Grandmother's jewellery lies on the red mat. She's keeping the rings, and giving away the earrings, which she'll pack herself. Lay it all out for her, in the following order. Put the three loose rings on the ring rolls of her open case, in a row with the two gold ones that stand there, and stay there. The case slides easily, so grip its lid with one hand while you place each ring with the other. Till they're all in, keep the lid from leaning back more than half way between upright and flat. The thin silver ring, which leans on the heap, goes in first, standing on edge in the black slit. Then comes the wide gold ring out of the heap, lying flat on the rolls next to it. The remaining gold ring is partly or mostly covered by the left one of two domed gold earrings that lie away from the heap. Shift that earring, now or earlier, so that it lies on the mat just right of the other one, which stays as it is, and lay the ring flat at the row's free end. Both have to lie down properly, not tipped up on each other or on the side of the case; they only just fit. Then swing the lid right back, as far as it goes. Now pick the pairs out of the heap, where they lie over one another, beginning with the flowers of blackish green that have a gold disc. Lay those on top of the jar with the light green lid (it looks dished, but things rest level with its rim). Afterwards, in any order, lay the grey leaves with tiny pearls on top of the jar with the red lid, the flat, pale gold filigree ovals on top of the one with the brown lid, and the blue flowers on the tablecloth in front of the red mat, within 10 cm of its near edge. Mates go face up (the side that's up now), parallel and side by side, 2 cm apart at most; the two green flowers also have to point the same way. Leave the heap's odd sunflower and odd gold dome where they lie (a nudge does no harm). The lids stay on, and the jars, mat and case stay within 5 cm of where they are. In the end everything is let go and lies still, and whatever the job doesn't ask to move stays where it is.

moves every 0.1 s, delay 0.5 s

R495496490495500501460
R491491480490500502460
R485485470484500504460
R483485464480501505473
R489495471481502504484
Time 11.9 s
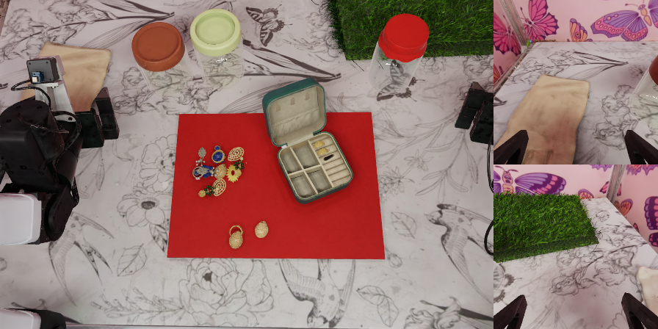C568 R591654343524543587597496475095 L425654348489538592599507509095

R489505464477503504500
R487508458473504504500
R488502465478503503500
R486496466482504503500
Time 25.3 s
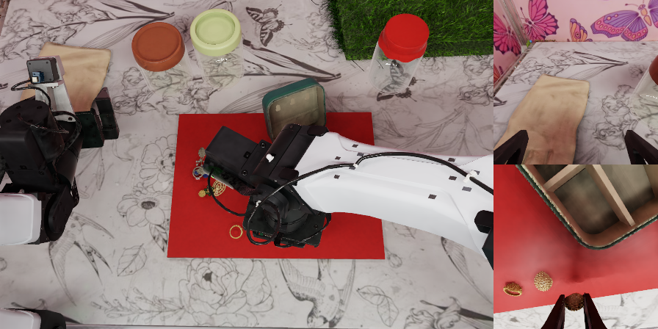C568 R506670293500600498597500475020 L425654347489538592599507509095

R500499503
R500499502
R501499502
hold
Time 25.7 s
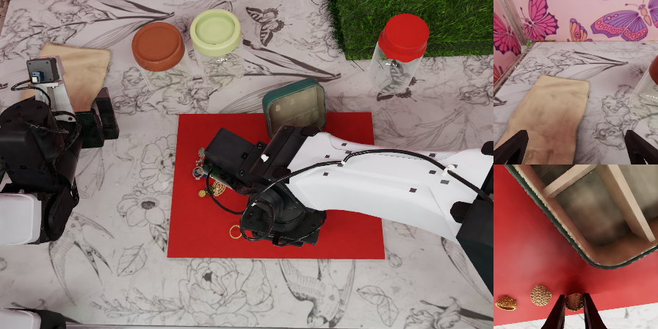C568 R506674294502600497597498476020 L425654347489538592599507509095

hold
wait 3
R500500500500500500514
R500500500500500500508
hold
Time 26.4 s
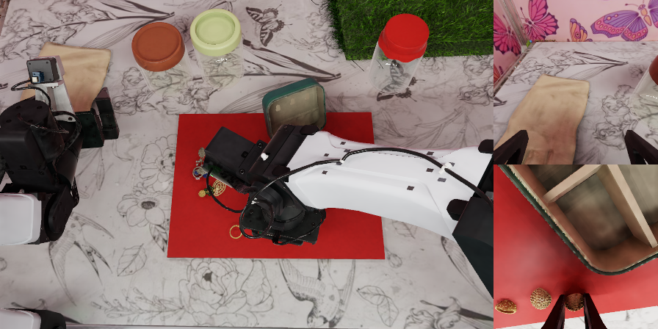C568 R506674294501600497597498476020 L425654347489538592599507509095

hold
hold
hold
hold
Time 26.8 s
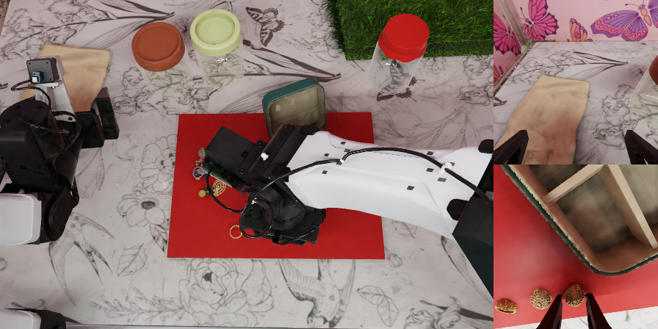C568 R506674295501600497597498476028 L425654347489538592599507509095

R499487501503500503500
R497474502505500507500
R496467500505501507500
R497464498505503507500
R488478496502509502500
R477492497499515498500
R463495501499521497500
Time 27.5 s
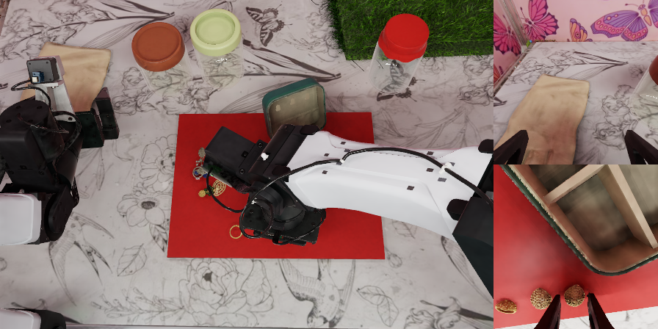C568 R505673295501600498597499476028 L425654347489538592599507509095

R459500504499525496500
R466501510499528495500
R472501515499529496500
R477502519499530496500
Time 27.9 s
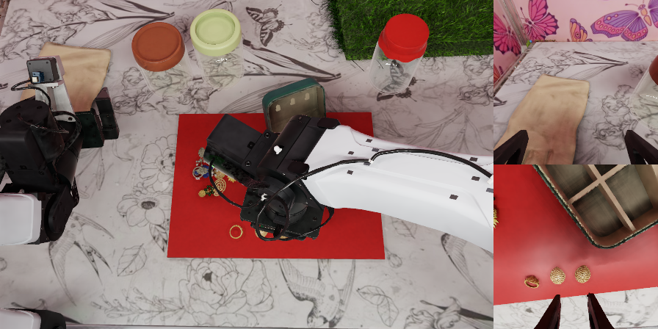C568 R502665296494600502596506472028 L425654347489538592599507509095

R480504520499530495500
R482506521498529495500
R484507521498528494500
R493508522498526494500
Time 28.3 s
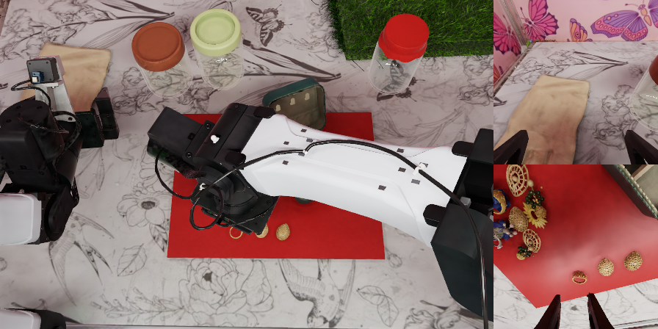C568 R487663300494600503588507453028 L425654347489538592599507509095

R500510522498524494500
R508512518498519493500
R510512517498516493500
R511512511498511494500
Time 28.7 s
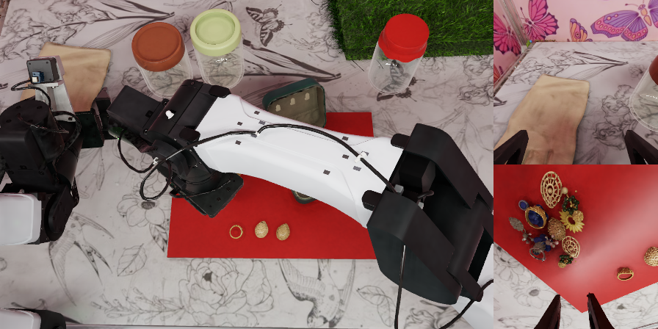C568 R475663307493600504573508432028 L425654347489538592599507509095

R511511507498507494500
R507509503499504496500
R501507503501502498500
R501507501
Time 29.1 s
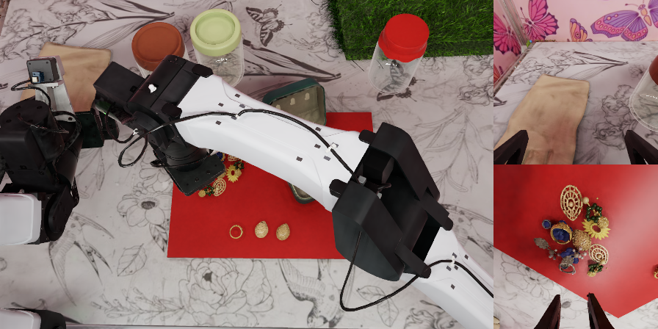C568 R471665316495600505557507418028 L425654347489538592599507509095

R501506501
R502506501
R502506501
R502506500
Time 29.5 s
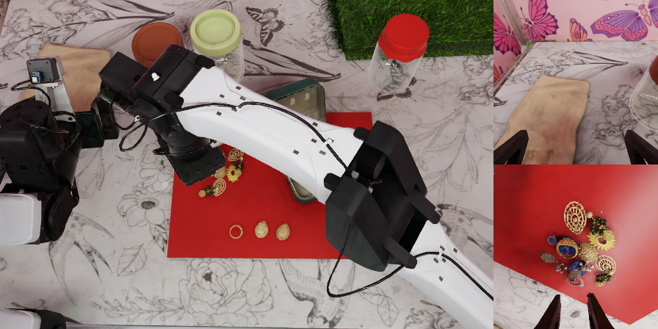C568 R472666319496600504551506414028 L425654347489538592599507509095

R502506500
R502506500
R502505500
R501504500
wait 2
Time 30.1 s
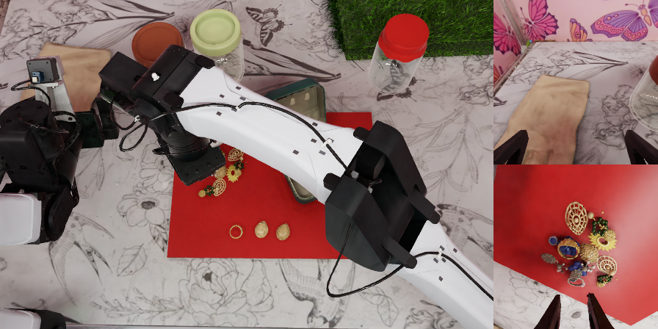C568 R473667320497600505551506414028 L425654347489538592599507509095

hold
hold
hold
R499500499
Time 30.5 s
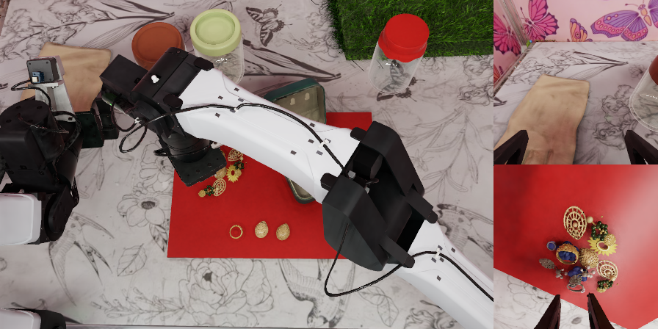C568 R473668320498600505550505414028 L425654347489538592599507509095

R499502499499499500500
R499505498
R499507498499498499500
R499509498
R500511499498499498500
R500509499
R500506499
R501503498
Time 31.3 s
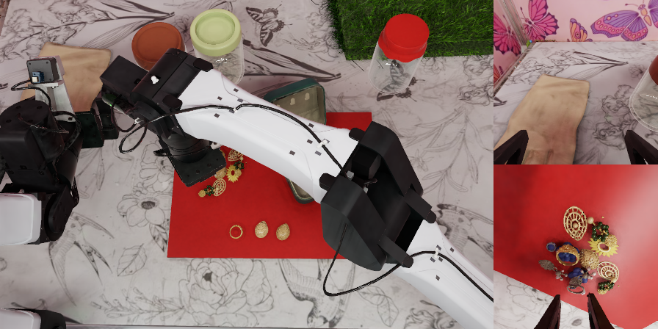C568 R473668320498600505550505414028 L425654347489538592599507509095

R501503498
R501503498
R501503498
R501503498
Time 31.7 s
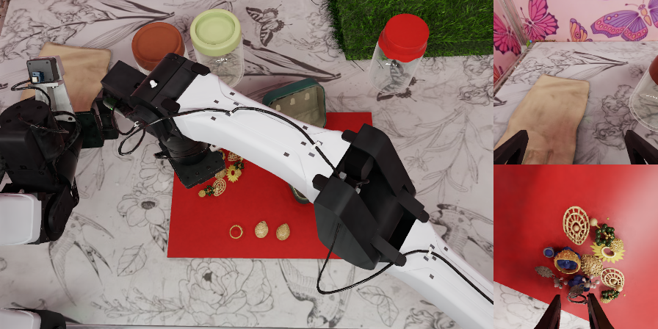C568 R473672320499600504550504414028 L425654347489538592599507509095

R501503498
R501503498
R501503498
R501503498
R501502498
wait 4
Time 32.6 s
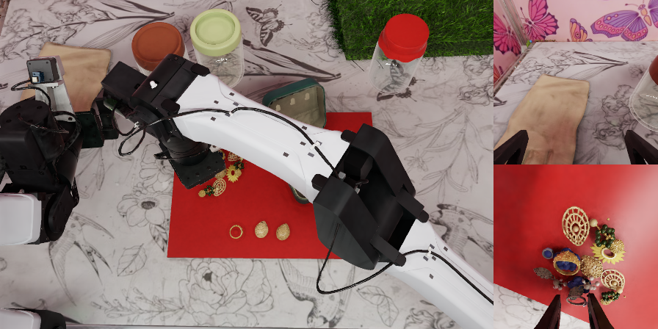C568 R473672320500600504550504414028 L425654347489538592599507509095

hold
R500499500500500500495
R500499500500500500495
R500499500500500500495
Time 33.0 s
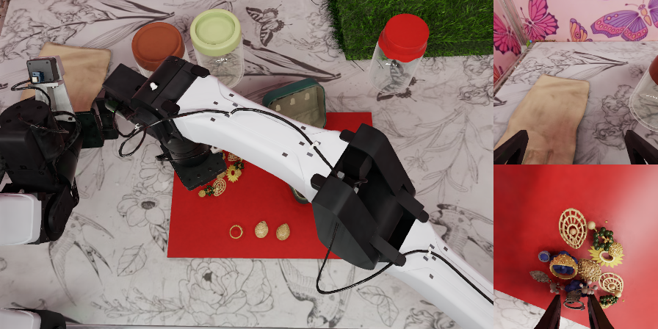C568 R473673320500600504551503414028 L425654347489538592599507509095

R500499500500500500495
R500499500500500500495
R500499500500500500495
R500499500500500500495
R500499500500500500495
R497481501502500503508
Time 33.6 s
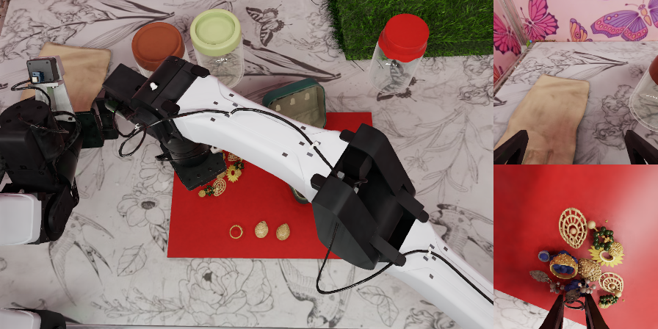C568 R473673320500600504551503414021 L425654347489538592599507509095

R493464501504499506500
R496462497504499506500
R498463492503498505500
R498463488503498504500
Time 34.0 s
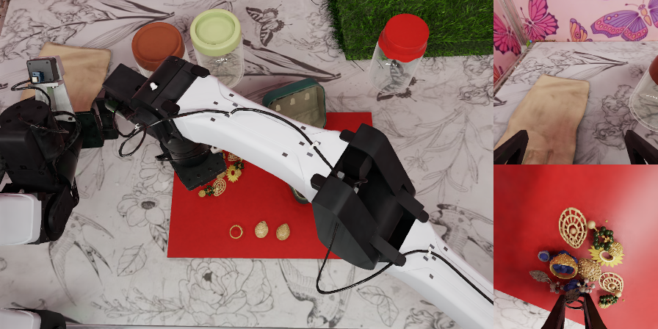C568 R473673320500600504551503414020 L425654347489538592599507509095

R495464487503497505500
R496472490502498504500
R498478494502499503500
R499486498
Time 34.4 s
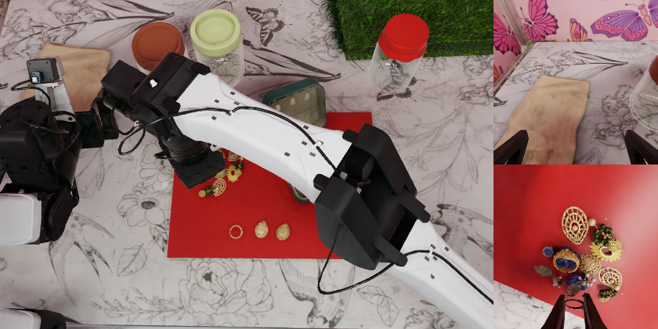C568 R473669319499600504551504414020 L425654347489538592599507509095

R499490499501500502500
R498492499
R496492501502500502500
R495495501
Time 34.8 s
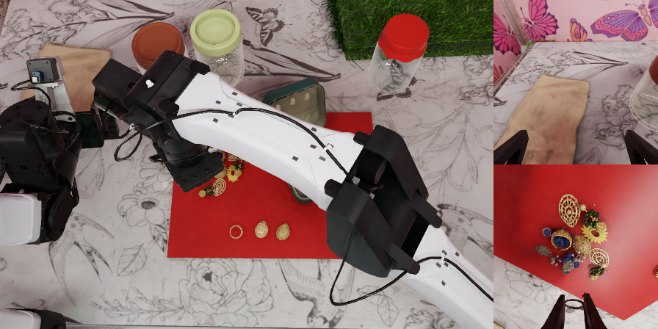C568 R472665317497600505553506415020 L425654347489538592599507509095

R495498501501500501500
R495499501
R496500501
R498503499
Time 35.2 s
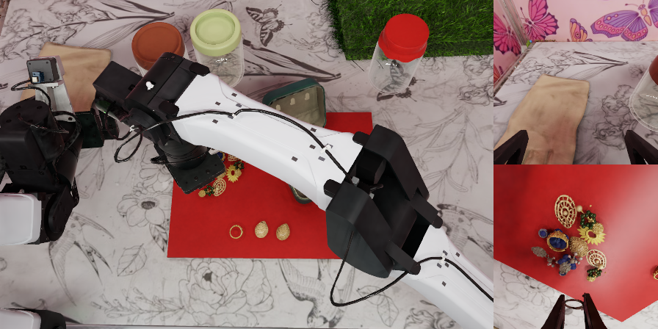C568 R473665316498600505553505415020 L425654347489538592599507509095

R499503499
R499503499
R499502499
R499502499
R499502499
